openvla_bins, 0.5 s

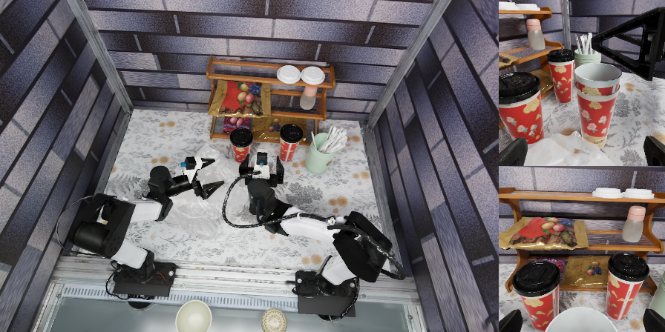R 44 -23 896, 9 -81 58, 100 7 -6, 94. L -117 21 932, 92 -32 23, 39 78 -49, 94. Camera 1002, 2 -53 -85

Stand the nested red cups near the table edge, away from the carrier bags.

120 181 142 133 129 128 255 128 128 128 128 128 128 254
